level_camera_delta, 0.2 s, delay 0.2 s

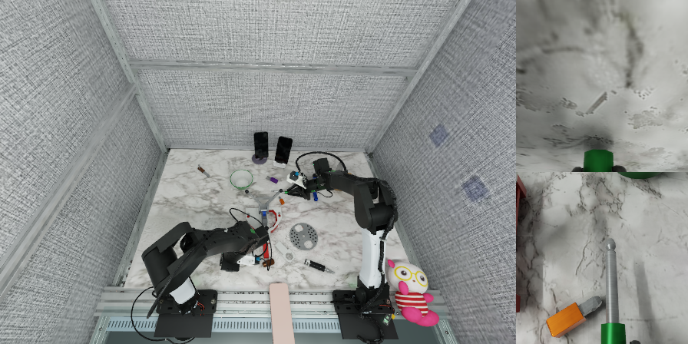R 169 838 539, -79 60 9, 13 3 99, 13. L -110 855 231, -41 91 -1, -1 -1 -100, 16. Camera 882, 2 79 62, 100 -2 0

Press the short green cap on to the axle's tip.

R525468442502489502487 L499460506502499479484
